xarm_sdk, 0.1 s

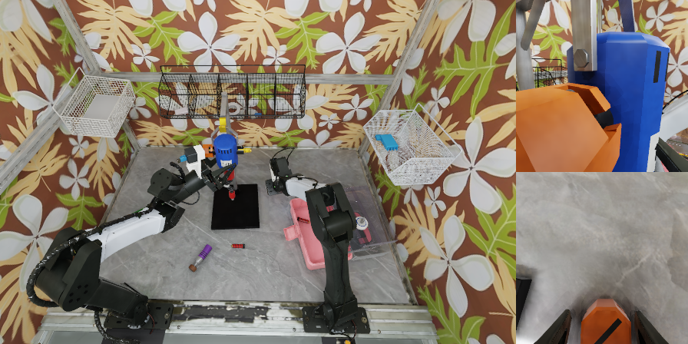R 500 -131 18, 55 15 -82, 26 -97 0, 57. L 351 30 352, 50 -82 29, -85 -53 -1, 62. Camera -127 -66 871, 64 1 -77, 2 -100 0
right.set_servo_cartesian([499.7, -131.3, 18.2, -179.7, -34.9, 14.8])
right.set_gripper_position(513)
left.set_servo_cartesian([350.7, 30.4, 352.2, -2.7, -73.2, 124.3])
left.set_gripper_position(558)

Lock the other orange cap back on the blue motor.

right.set_servo_cartesian([499.7, -134.4, 18.3, -180.7, -34.9, 14.6])
right.set_gripper_position(520)
left.set_servo_cartesian([350.5, 30.6, 352.2, -2.9, -73.2, 124.5])
left.set_gripper_position(449)
